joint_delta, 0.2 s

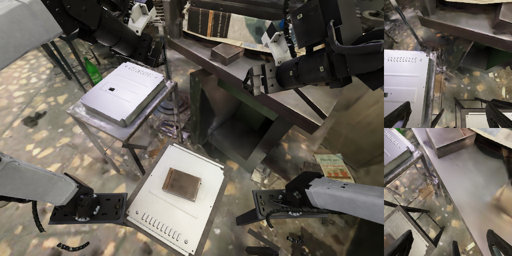R joints 30 61 71 -59 8 11, 256 -191 268, 64 20 -74, 27 -96 -2, 92. L joints -30 85 92 -55 -1 -2, 344 113 286, 58 -32 -75, -47 -88 1, 93. Camera -90 6 563, 56 -3 -83, -2 -100 1

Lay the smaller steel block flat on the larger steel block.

R446512510500507494501 L469535526559495502500
